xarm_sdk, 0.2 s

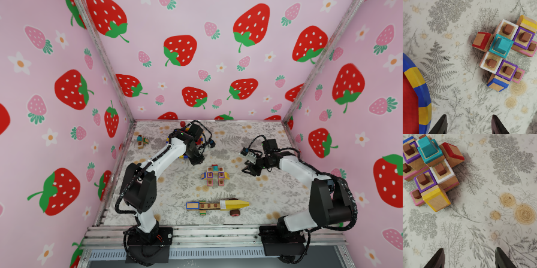R 307 -172 101, 24 55 -80, 87 -49 -7, 49. L 330 81 152, 18 -30 -94, -91 -41 -4, 43. Camera -114 86 904, 63 -2 -78, -2 -100 2
right.set_servo_cartesian([306.6, -172.0, 100.7, -174.8, -36.7, 57.8])
right.set_gripper_position(447)
left.set_servo_cartesian([329.7, 81.4, 152.2, -177.5, -20.0, -66.5])
left.set_gripper_position(396)

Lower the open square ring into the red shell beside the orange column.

right.set_servo_cartesian([297.0, -153.9, 89.6, -172.3, -43.0, 66.5])
right.set_gripper_position(457)
left.set_servo_cartesian([333.2, 111.0, 176.2, -174.9, -24.1, -57.2])
left.set_gripper_position(404)
